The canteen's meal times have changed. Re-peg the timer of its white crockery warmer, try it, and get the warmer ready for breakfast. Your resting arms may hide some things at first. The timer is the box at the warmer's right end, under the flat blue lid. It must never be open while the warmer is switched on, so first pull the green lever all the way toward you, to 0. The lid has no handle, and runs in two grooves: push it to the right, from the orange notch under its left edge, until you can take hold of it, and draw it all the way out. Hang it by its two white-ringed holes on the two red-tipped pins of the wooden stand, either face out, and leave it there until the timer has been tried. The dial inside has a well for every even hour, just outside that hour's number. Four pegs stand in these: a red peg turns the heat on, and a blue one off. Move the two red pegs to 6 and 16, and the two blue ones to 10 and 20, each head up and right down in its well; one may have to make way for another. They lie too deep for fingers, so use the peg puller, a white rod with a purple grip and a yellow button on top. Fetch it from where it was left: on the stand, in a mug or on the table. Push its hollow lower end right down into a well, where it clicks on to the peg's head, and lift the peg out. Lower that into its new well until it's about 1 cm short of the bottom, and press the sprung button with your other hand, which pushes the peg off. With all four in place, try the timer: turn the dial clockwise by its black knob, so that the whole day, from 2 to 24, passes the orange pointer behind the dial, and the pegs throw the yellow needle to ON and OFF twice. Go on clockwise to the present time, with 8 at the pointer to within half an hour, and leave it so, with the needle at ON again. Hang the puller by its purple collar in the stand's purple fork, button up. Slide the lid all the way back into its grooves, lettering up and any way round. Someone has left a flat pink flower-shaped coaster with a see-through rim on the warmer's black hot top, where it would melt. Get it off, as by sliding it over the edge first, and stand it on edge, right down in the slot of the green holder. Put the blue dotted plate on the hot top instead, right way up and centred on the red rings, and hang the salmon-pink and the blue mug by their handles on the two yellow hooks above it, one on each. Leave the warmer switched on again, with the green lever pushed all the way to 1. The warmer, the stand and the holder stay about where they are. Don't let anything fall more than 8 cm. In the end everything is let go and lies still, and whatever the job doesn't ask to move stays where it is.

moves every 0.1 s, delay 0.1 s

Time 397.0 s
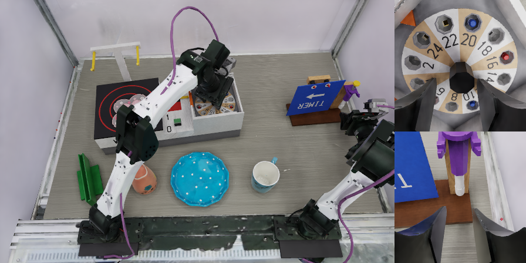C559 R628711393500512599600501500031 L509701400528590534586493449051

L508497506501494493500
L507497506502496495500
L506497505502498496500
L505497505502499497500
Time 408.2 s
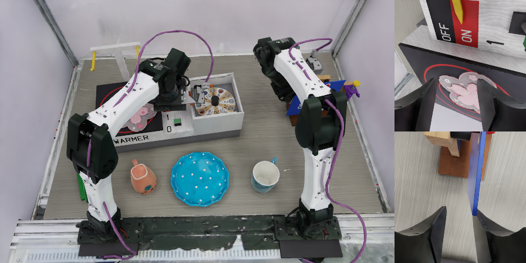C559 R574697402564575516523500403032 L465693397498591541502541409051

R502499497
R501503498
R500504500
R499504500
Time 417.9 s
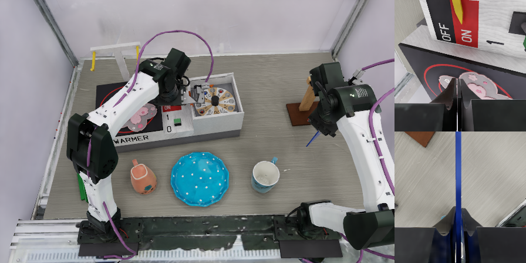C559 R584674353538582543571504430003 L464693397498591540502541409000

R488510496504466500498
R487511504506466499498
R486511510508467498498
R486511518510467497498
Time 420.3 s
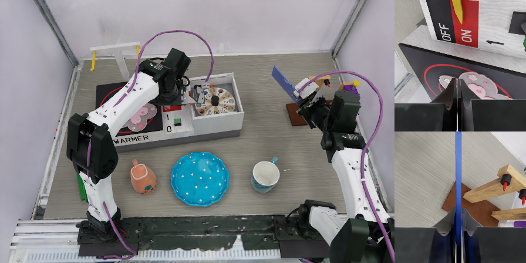C559 R578683386471537588573449546003 L464693397498591540502541409000

R485483534528473483498
R485484531529473483498
R484486528529473483498
R485487525529474482498
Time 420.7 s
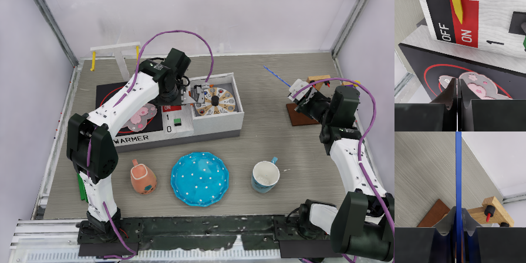C559 R577682395459527587556432547003 L464693397498591540502541409000

R484488523529474482498
R484488519529475482498
R484489517529475482498
R484490514530476482498
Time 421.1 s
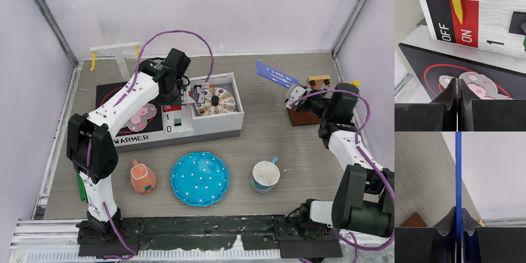C559 R575682402448519583536417542003 L464693397498591540502541409000

R484491512530476482498
R485491509530476482498
R485492507531477482498
R486491504530478483498
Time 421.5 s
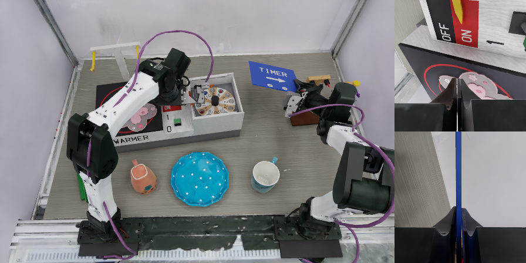C559 R574684407438513578517406530003 L464693397498591540502541409000

R486490502529479484498
R486489499524483488498
R487489497520486491498
R488490496516488494498
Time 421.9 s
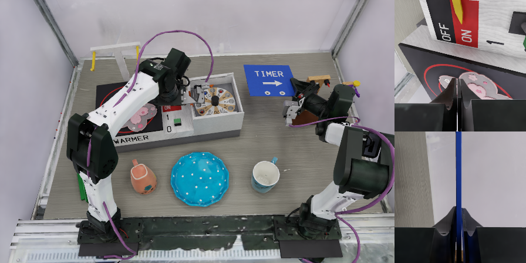C559 R572685409431509572504401516003 L464693397498591540502541409000

R488494495513490496498
R488499494510490497498
R488502494509491497498
R488505493508491497498
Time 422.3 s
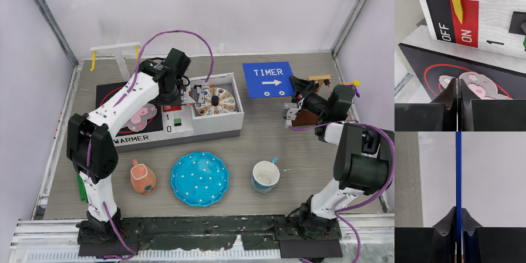C559 R572684410430506571501400509003 L464693397498591540502541409000

R487508492507491498498
R485510492506491498498
R484511491506491498498
R484510489505491498498
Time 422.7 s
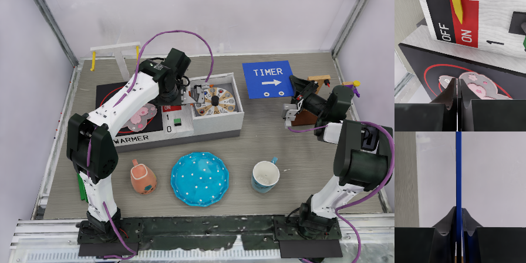C559 R571685411430505571499400506003 L464693397498591540502541409000

R486509489504492499498
R488508488503492499498
R488507489503492500498
R488508489503492500498
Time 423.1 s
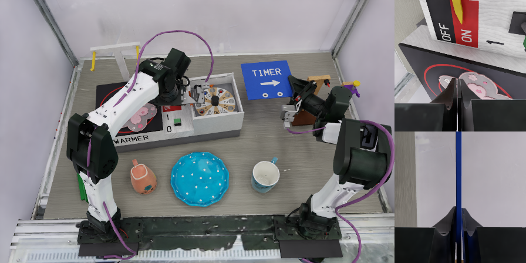C559 R571685411429504571498400504003 L464693397498591540502541409000

R488508489502492500498
R489508490502493500498
R491502492502494500498
R494496496503496499498
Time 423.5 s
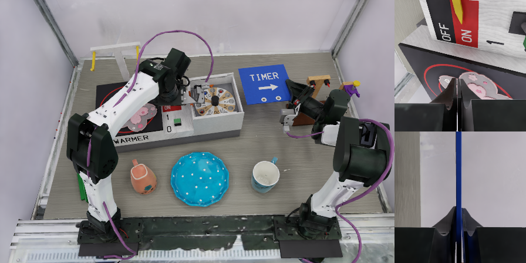C559 R568688409426504567499400504003 L464693397498591540502541409000

R497496498502498499498
R500498500
hold
R502499501
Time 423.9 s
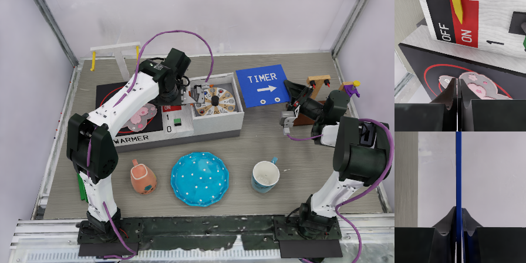C559 R567687408424503565498400502003 L464693397498591540502541409000

R502499501
R502499501
R501499501
R502499501
R502499501
R501499501
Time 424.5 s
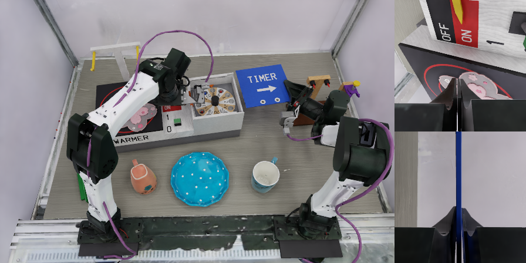C559 R567687408424503565498400502003 L464693397498591540502541409000

R501499501
R501498501
R501497501
R501497501
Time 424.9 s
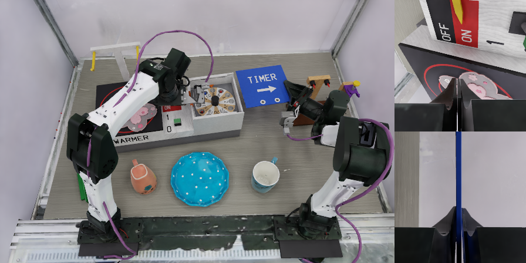C559 R567688408424504565498400503003 L464693397498591540502541409000

R501497501
R501497501
R500497500
R500497500
R498498500502500500498
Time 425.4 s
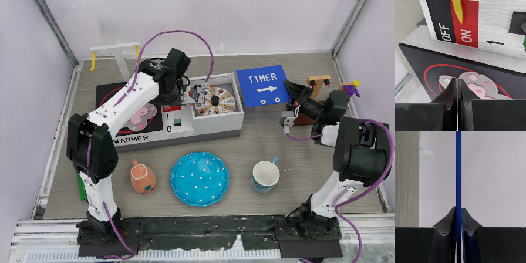C559 R567687408425504566498400503003 L464693397498591540502541409000

R496500500503500500498
R494502501504500500498
R492503500505499500498
R491508500504499500498
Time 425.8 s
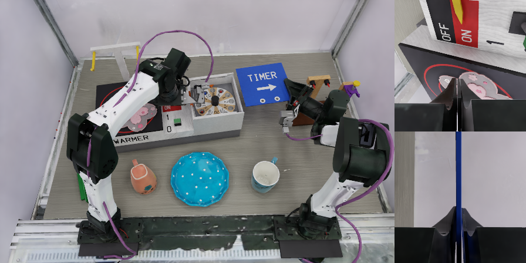C559 R566685408425501566497400498003 L464693397498591540502541409000

R491513499502500500498
R491516499501500500498
R491516498501500500498
R494515498
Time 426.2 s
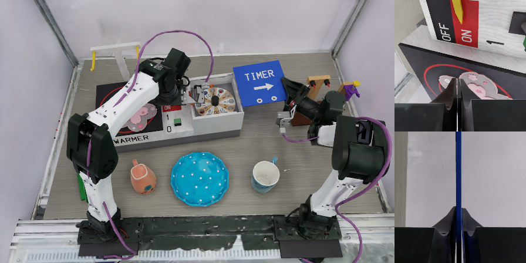C559 R564685408424499565496400493003 L464693397498591540502541409000

R497515498
R499514498
R499514498
R499517498
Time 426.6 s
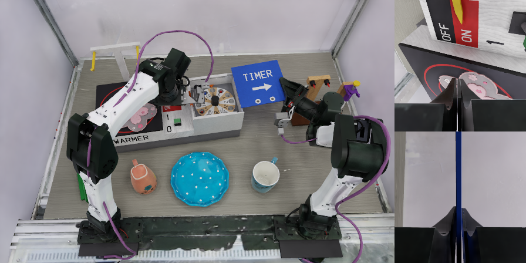C559 R563684408424498565495400491003 L464693397498591540502541409000

R499520498
R499520498
R499516497
R499512495
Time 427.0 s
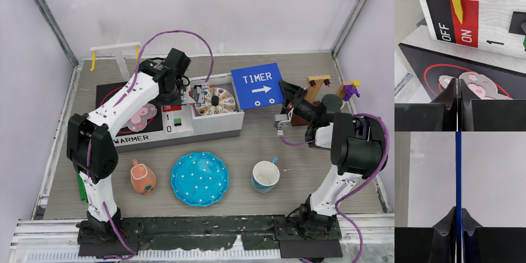C559 R563688408424499565496400493003 L464693397498591540502541409000

R500510493
R500510492
R500508491
R501508493
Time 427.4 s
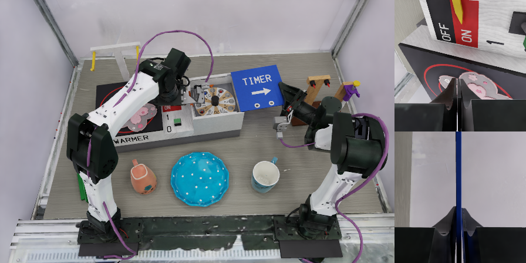C559 R563689407424499565496400493003 L464693397498591540502541409000

R501507495498500500498
R501506496
R500507496497499500498
R500508496496499500498
R500509497496499500498
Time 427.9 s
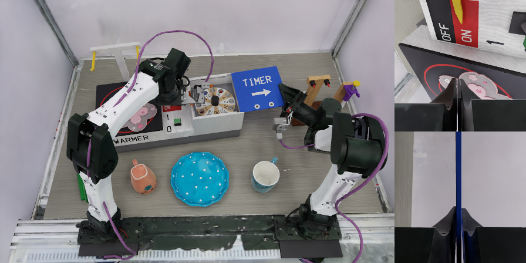C559 R563690407425499566496400494003 L464693397498591540502541409000

R500508497496499500498
R500507497496499500498
R500507497496499500498
R500507497496499500498
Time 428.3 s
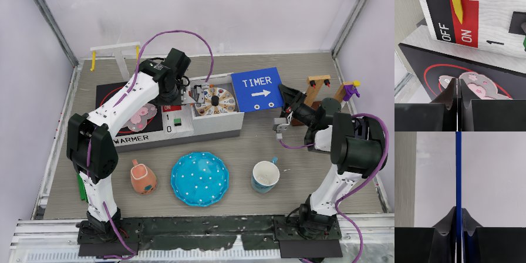C559 R563691407425500566496400496003 L464693397498591540502541409000

R500506497497499500498
R500505497
R500505497
R499504497
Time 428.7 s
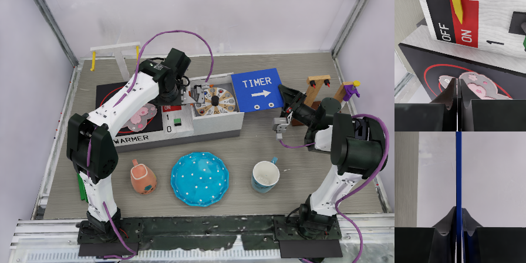C559 R563692406425501566496400498003 L464693397498591540502541409000

R498504497
R498503497
R498502497
R498502497
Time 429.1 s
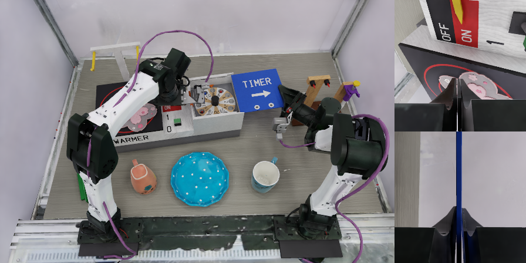C559 R563692406425502566496400499003 L464693397498591540502541409000

R498502497
R498502497
R498502497
R498502497
R497502498
R497501498
R498501498
R499501498
R498501499
R498501499
R498500499
hold
R495502500
R492503501
R492502501
R489503501
R487504502500499501498
R485504502
R483505502
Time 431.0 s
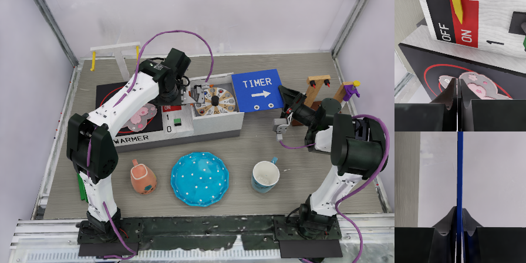C559 R562691406424501565495400496003 L464693397498591540502541409000

R483507502
R486509503497500502498
R489510503497501502498
R493510504497501502498
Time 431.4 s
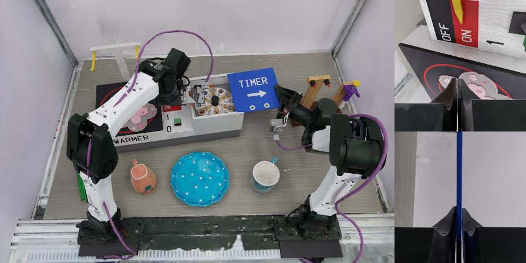C559 R560691406423500564495400494003 L464693397498591540502541409000

R493509504496501502498
R493509504496501502498
R493508504496501502498
R493508504496501502498
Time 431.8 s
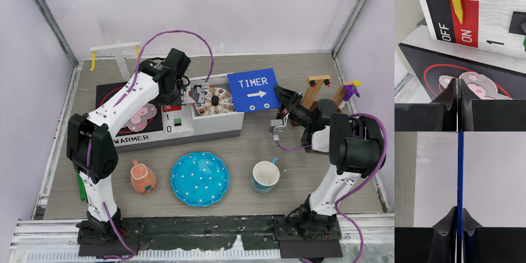C559 R560691406423500564495400494003 L464693397498591540502541409000

R493508504496501502498
R494507503497501502498
R494506503497501501498
R494506503497501501498
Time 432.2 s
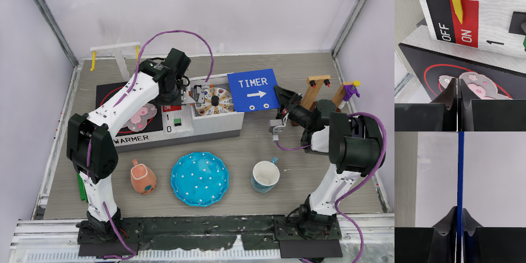C559 R559692406424500565496400495003 L464693397498591540502541409000

R494505503
R494505503
R494505503
R494505503
R494505503
R494505504
R494505504
R494505504
R500505504
R504504505497500501498
R507504505497500501498
R507501506497500500498
R507499506496499500498
R508495507496499500498
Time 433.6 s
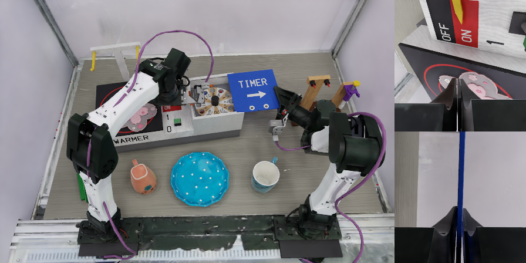C559 R559693406423501564497400497003 L464693397498591540502541409000

R508491507497499499498
R509488507498500499498
R510485507498500499498
R510486507
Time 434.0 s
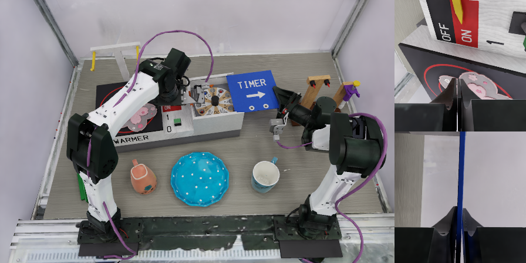C559 R559693406421504562495400500003 L464693397498591540502541409000

R510487507
R510488506
R510489506
R509489506
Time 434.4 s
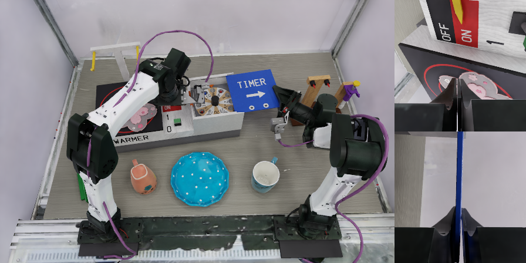C559 R559692406420505560494400501003 L464693397498591540502541409000

R508491505500503501498
R507493505500503501498
R507494505501504501498
R506494505501504501498
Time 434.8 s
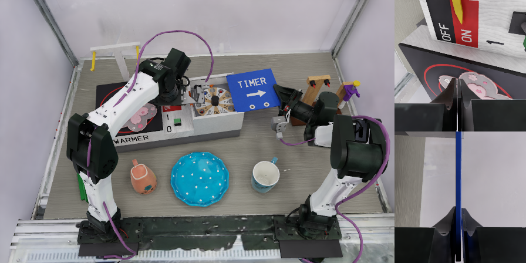C559 R559691406420505559495400501003 L464693397498591540502541409000

R506495504501503501498
R506495504501503501498
R505495504501503501498
R504495504501503501498
R502495503
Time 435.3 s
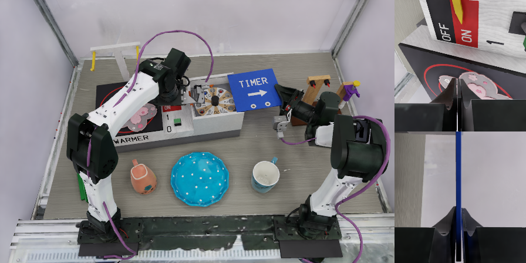C559 R560691407420505560497400504003 L464693397498591540502541409000

R500494503504501498498
R500494503505501498498
R500494503505501497498
R500494502505501497498
R501495502505501498498
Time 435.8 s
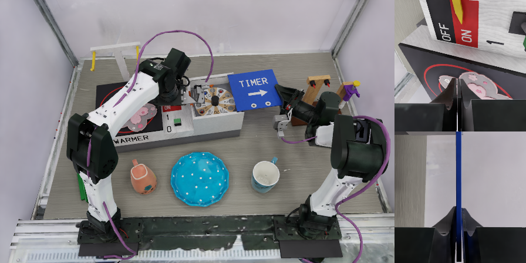C559 R560691407420505560497400504003 L464693397498591540502541409000

R501495502504502498498
R501496502503502499498
R501497502
R502498502
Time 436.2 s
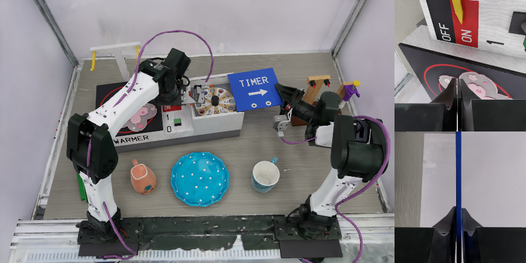C559 R560690407421504561496400502003 L464693397498591540502541409000

R502499502
R502499501
hold
hold
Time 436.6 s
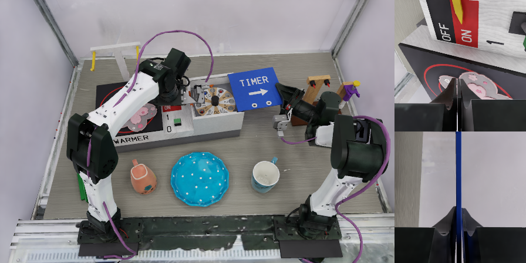C559 R561690407421504561496400501003 L464693397498591540502541409000

hold
hold
hold
hold
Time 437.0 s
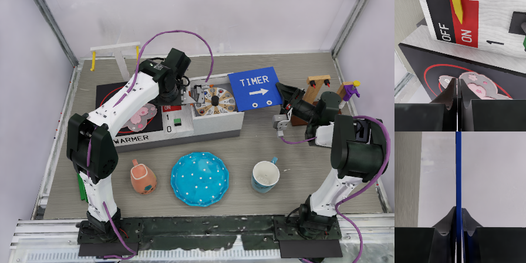C559 R561690407422504562496400501003 L464693397498591540502541409000

R501500500500500500498
R502499500501499500498
R502500499502499501498
R497502494502495501498
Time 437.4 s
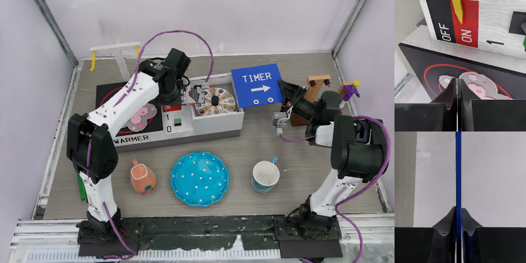C559 R563687410425502567494400497003 L464693397498591540502541409000

R496505492501494502498
R497510491499493502498
R495515491496493503498
R494520491493492503498
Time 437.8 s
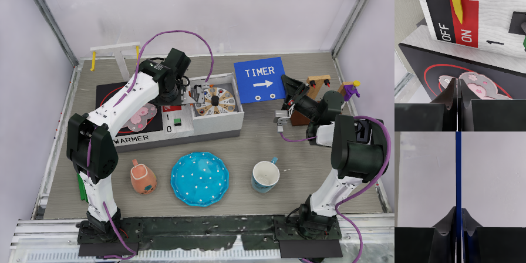C559 R565682410427496568493401487003 L464693397498591540502541409000

R491526491491492503498
R491530491490492503498
R491533491490492502498
R491535490490491502498
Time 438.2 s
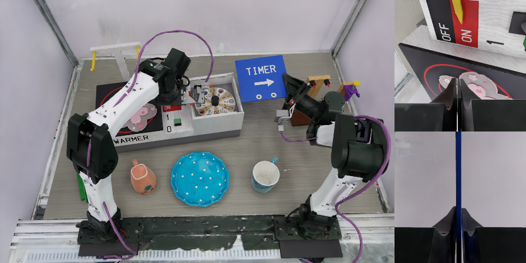C559 R565682410427495568494401486003 L464693397498591540502541409000

R491533487490491502498
R491531484490491502498
R491530482490491502498
R490531479490491502498
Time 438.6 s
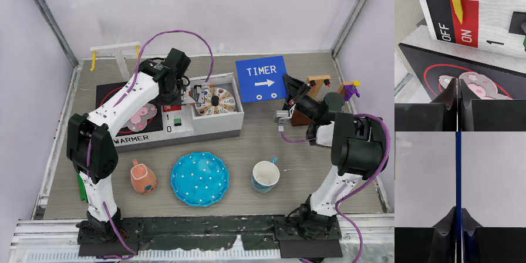C559 R566683410427495569494401486003 L464693397498591540502541409000

R488531480489491502498
R488531482488491502498
R487529484488490502498
R487529484488490502498
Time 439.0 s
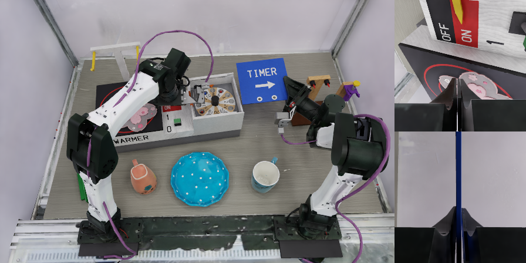C559 R566684409428495569494401487003 L464693397498591540502541409000

R487530485487491502498
R487530485487491502498
R487530485487491502498
R487529485487491501498
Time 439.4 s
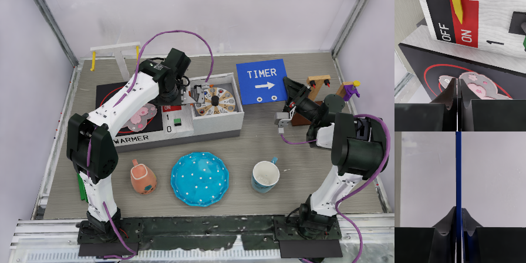C559 R566685409428497569494401490003 L464693397498591540502541409000

R487527485488491501498
R487526485489491501498
R487524485490491502498
R488524485490491502498
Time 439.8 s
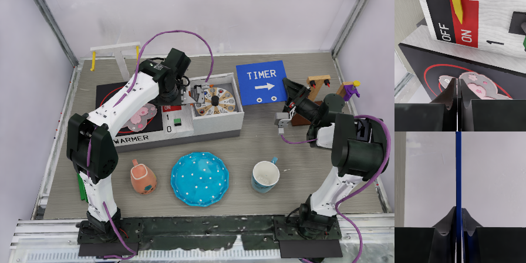C559 R566686409428499569494400492003 L464693397498591540502541409000

R488523485491491502498
R489518487493492501498
R492511491496493501498
R493506494498494500498
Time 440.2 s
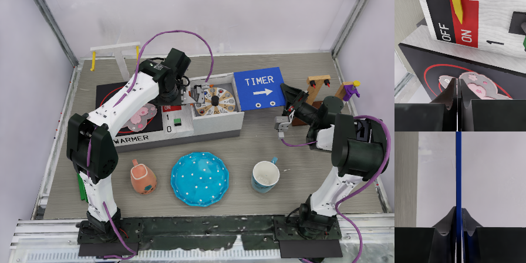C559 R565691407425502566495400499003 L464693397498591540502541409000

R494504495499495500498
R497503498
R497502498
R497502498
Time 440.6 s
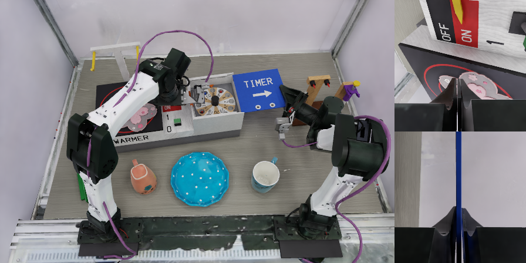C559 R564692406424503565496400499003 L464693397498591540502541409000

R498502498
R498502498
R498502498
R497502498
R497502498
R498502499
R498501499
R498501499
R498500499
R498500499
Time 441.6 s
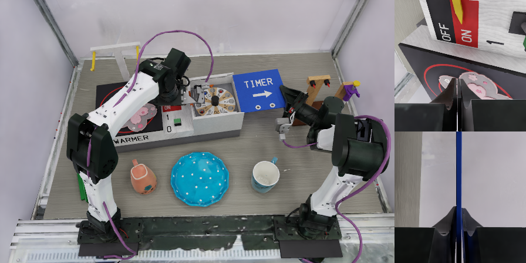C559 R564692406423503564496400499003 L464693397498591540502541409000

R498500499
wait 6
R495501500
R492501501500499501498
R489501502
R487501502501499502498
R488501502
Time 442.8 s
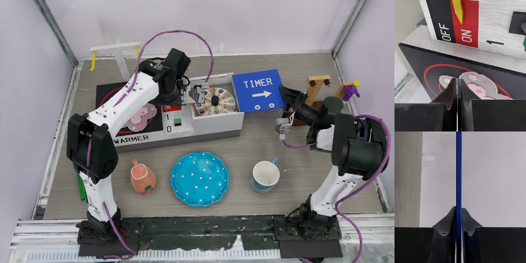C559 R563692406422502563496400499003 L464693397498591540502541409000

R490501503
R493500503
R492500504501503501498
R495499504501504501498
